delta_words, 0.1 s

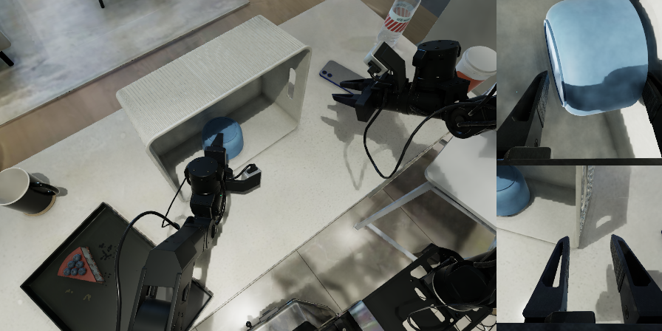R 202 524 407, -69 50 53, 60 -2 80, 34. L -70 674 342, 9 41 91, -4 91 -41, 73. Camera 724, 0 92 40, 100 0 0

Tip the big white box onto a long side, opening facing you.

R right 0 open 1 L up 8 tipnear 2 open 7
